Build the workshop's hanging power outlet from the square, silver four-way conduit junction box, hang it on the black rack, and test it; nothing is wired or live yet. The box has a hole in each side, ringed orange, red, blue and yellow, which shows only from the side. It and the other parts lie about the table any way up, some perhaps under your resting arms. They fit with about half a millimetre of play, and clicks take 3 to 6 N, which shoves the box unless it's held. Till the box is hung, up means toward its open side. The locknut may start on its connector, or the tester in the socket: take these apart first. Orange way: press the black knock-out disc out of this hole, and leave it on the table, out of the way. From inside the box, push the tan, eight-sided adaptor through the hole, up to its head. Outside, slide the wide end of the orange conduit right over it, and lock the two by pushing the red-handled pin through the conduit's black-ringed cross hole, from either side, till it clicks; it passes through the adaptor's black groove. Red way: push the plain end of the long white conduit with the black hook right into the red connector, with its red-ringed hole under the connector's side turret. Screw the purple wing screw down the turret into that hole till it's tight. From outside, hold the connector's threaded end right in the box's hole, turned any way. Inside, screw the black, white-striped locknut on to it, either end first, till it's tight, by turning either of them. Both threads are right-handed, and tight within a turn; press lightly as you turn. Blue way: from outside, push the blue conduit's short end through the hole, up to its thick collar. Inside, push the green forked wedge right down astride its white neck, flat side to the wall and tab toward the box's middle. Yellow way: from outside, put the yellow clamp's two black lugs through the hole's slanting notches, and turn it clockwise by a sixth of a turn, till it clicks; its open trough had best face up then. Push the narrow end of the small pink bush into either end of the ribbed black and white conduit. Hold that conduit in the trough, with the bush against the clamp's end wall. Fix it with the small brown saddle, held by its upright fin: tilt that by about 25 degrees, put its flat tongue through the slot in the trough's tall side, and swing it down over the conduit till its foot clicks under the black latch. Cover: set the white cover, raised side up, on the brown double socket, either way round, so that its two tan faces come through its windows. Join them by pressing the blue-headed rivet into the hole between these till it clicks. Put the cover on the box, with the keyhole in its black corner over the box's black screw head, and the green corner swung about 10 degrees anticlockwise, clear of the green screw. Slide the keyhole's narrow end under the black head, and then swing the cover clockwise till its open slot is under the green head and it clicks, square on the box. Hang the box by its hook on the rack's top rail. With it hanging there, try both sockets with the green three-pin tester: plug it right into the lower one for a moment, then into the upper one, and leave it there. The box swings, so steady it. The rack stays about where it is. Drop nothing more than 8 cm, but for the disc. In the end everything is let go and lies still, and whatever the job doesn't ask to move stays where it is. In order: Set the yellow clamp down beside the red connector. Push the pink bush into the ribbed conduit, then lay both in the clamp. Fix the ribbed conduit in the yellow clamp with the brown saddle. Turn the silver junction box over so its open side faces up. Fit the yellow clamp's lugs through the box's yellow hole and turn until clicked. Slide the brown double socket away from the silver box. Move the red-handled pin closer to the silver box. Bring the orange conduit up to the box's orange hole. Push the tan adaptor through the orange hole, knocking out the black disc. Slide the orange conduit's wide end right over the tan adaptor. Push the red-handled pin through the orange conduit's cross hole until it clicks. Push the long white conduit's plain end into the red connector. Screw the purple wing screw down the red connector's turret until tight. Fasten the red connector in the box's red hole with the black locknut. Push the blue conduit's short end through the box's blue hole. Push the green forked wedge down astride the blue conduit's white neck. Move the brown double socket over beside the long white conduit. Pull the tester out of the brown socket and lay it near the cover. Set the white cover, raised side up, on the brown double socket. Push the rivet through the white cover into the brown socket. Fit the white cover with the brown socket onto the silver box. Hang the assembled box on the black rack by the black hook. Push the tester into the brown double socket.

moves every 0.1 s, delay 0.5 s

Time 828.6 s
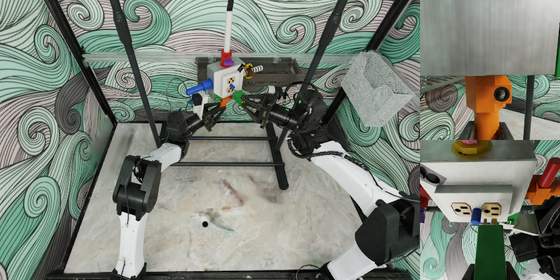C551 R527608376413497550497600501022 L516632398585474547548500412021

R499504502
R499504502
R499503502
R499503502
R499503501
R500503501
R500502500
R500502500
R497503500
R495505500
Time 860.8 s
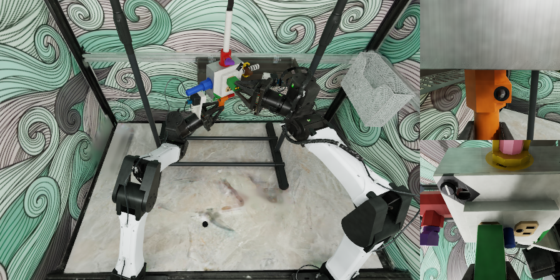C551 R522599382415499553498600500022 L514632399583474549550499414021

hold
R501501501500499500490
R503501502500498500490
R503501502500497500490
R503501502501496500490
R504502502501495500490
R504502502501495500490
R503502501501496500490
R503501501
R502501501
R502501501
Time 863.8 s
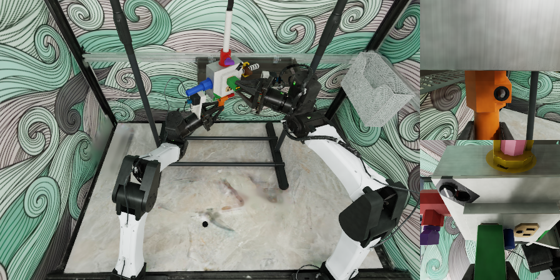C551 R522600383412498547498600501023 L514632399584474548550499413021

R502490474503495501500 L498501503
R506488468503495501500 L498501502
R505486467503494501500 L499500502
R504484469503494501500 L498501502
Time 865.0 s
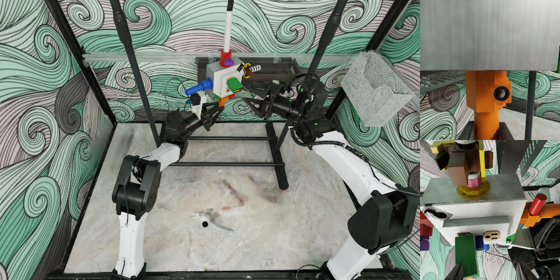C551 R532607384416503554500600495045 L514632398584474547549500413021

R494472473508493502500
R493473475508493502500
R493474475507493502500
R493474475507493502500
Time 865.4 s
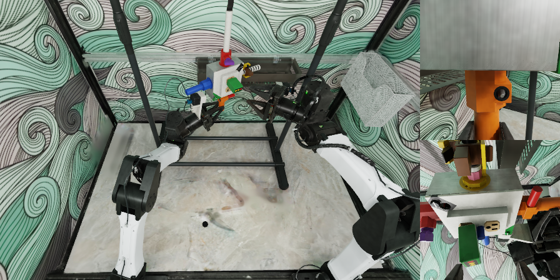C551 R534607381416503554500600494045 L514632398584474548549499413021

R492474475507493502500
R494476478507494502500
R495483485505495501500
R495494493502497500500
R495502499
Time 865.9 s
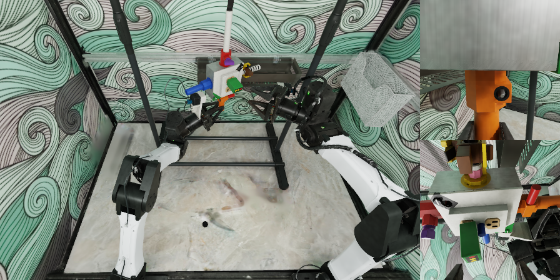C551 R534606380416503554500600494045 L514632398584474548549499413021

R497504502
R498504503
R500504504
R500504504
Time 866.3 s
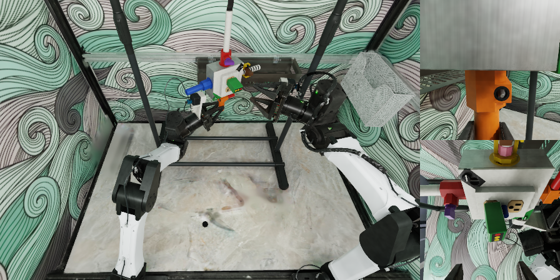C551 R534599374413498550498600501045 L514632398584474548549499413021

R500504504
R500503504
R500503503
R500502503
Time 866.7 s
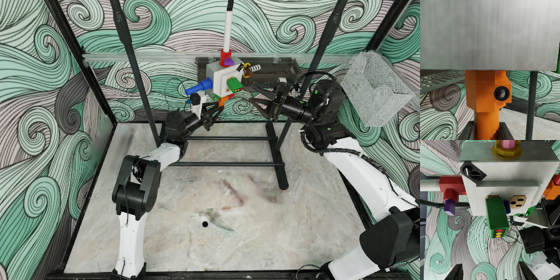C551 R533599374413497549498600501045 L514632398584474548549499413021

hold
hold
hold
hold
hold
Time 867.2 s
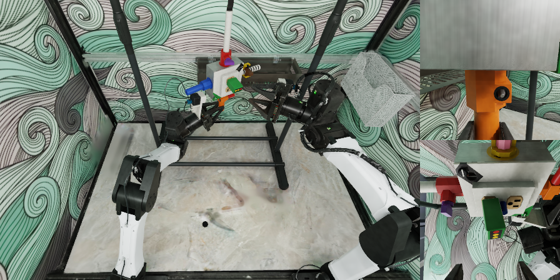C551 R533600374413499549498600500045 L514632398584474548549499413021

hold
R495500500501499501482
R490501501501499501482
R487501502501499501470
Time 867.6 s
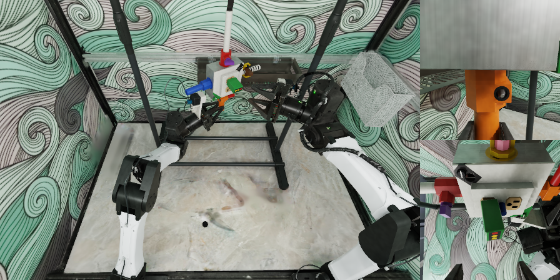C551 R533600374413499549498600500045 L514632398584474548549499413021

R486501504501500501479
R488499506501501501483
R489497506502502501494
R493497505
R495497505
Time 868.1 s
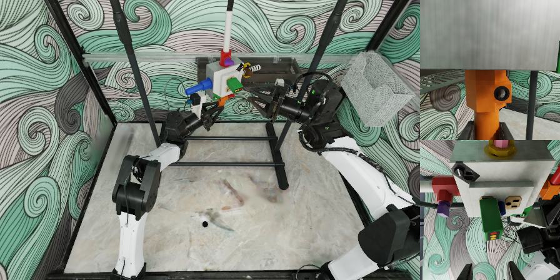C551 R531601374412499548499600500023 L514632399584474548549499413021

R496497505
R496496506
R496497506
R497496506
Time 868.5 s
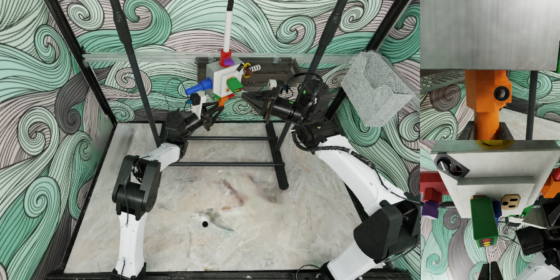C551 R527602375411499546499600499000 L514632399584474548549499413021

R498496506
R498496506
R498497505
R498497505
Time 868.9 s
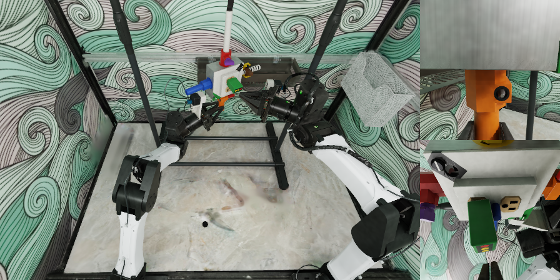C551 R525602376412499547499600499000 L514632399584474548549499413021

R498498505
R499497504
R499498503
R500499502
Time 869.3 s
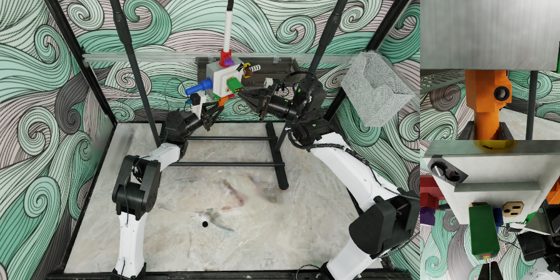C551 R524602377412499547499600500000 L514632398584474548549499413021

R500499502
R500499502
R500499502
R500499502
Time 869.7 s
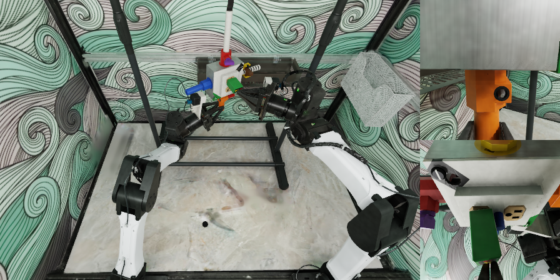C551 R524602378412499547499600500000 L514632398584474548549499413021

hold
hold
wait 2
R501501500
R503501499
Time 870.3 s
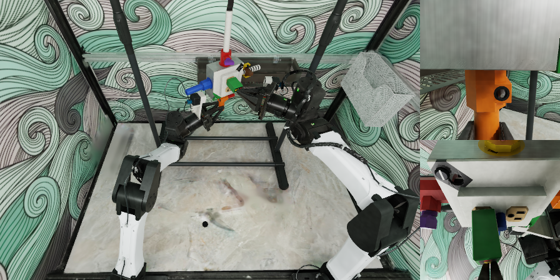C551 R524601378412498548498600501000 L514632398584474548549499413021

R505501497
R507501496
R507502488 L500500500500500500514
R506502479
R508499467
R511489457 L500501500499501501493
R511482452504499502500 L500502500
R510482453504499502500 L500502500499500501504
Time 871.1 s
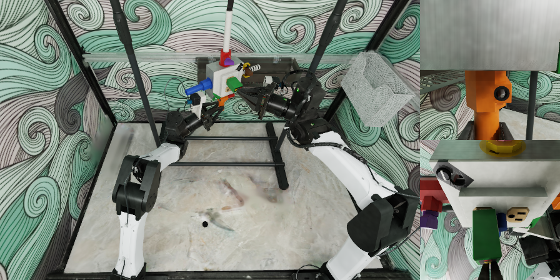C551 R524602378412498548498600501000 L514632399584474548550499413021

R508486462503499501500 L500502501499500500515
R506493470 L500502501499500500512
R504497480 L498502501499500500514
R503500486 L497503500499500500511
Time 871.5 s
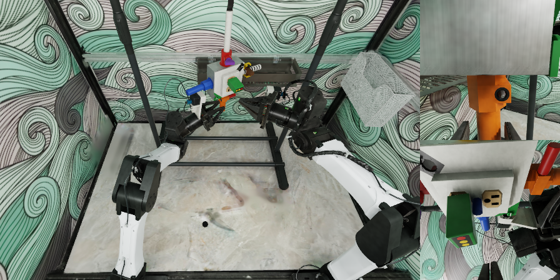C551 R526606372413501549500600497000 L514632398584473547549500413029

R502499490 L493505498499500500506
R502498490 L490507496
R502498490 L484510491
R502497490 L477507488
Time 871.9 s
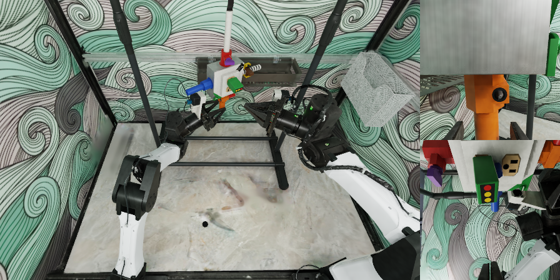C551 R528602363413498549498600501000 L514632398584473547549501413044

R501497492 L471502485
R500500496 L471494483504500498500
R499503499 L477483482506500498500
R499505500 L481478482507501498500
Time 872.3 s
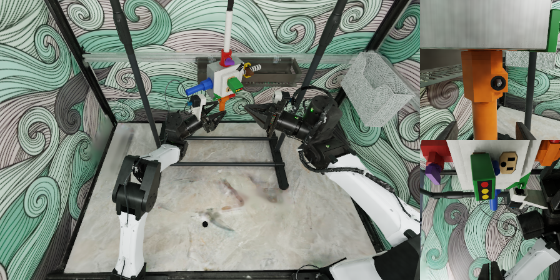C551 R528603362413498549498600500000 L514635397585475547548499412052

R499504501 L484478483507501498500
R499503501 L485481485506501498500
L486484487505500498500
L488484489504500498500
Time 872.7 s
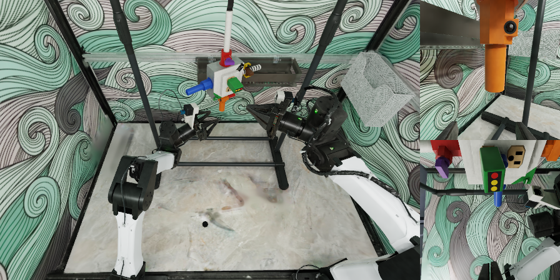C551 R529601360413497549498600502000 L506645396584479550550495413052

L489483489504500498500
L489483489504501497500
L488484489504500498500
L489484490504500498500
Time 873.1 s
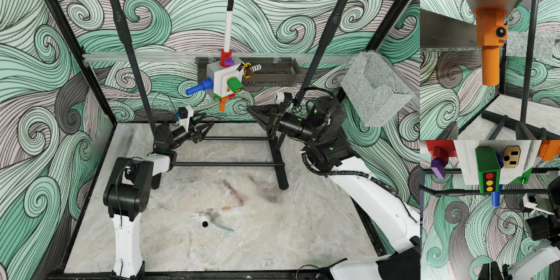C551 R529602360413498549498600500000 L503644392585478548549498413052

L492483492504500498500
L494481493504500498500
L495481493504500498500
L495482494504500498500
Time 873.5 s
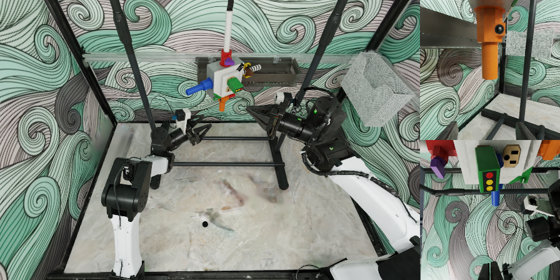C551 R529602360413498549498600500000 L500645391585478548549497413052

L495482494504500498500
L495484495503500498500
L497489497
L499497499
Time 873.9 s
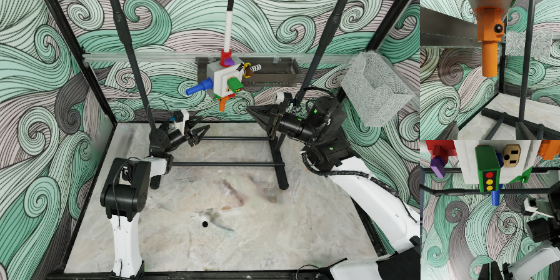C551 R529602360413498549498600500000 L499646390585477548549498413052

L500502500
L500504501
L501504501
L500503501
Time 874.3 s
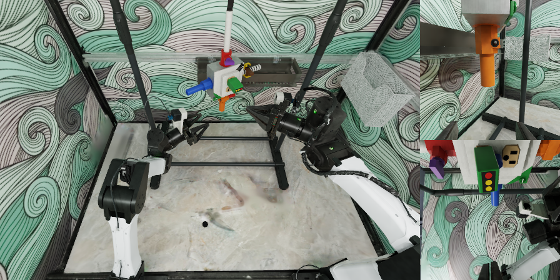C551 R529602360413498549498600500000 L498641389584474547549500413052

L500503501
L500503501
L500503501
L500503501
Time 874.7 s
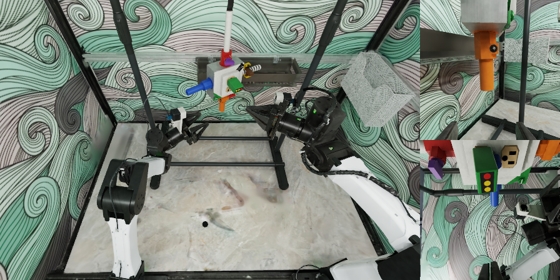C551 R529602360413499549498600500000 L498640388584474547549500413052

L500502501
L500503501
L500502501
L500502501
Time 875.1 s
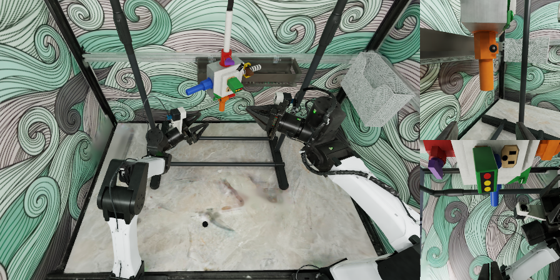C551 R529602360413499549498600500000 L498640388584474547549500413052

L500502501
L500502501
L500502501
L500502501
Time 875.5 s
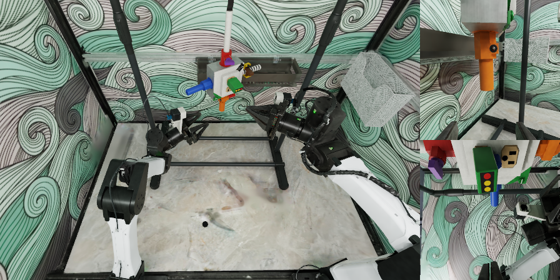C551 R529602360413499549498600500000 L498640388584474547549500413052

L500502501
L500502501
L500502501
hold
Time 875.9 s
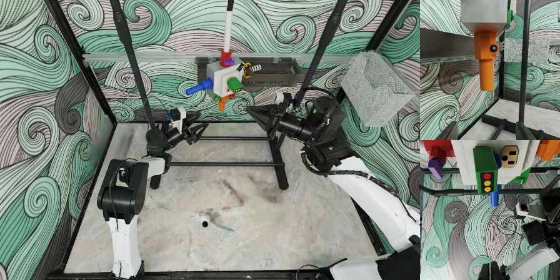C551 R529602360413499549498600500000 L498640388584474547549500413052

done
